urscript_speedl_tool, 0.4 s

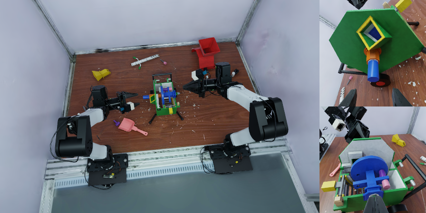R 111 751 494, -97 22 6, 5 -1 100, 0. L -137 807 460, 91 23 35, 7 74 -67, 42. Camera 936, -2 89 46, 100 2 0

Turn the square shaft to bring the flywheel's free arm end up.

speedl(in_tool([0.000, 0.000, 0.000, 0.00, 0.00, 0.00]), a=5) # right
rq_move(255) # right
speedl(in_tool([0.000, 0.000, 0.017, 0.00, 0.01, -0.01]), a=5) # left
rq_move(130) # left
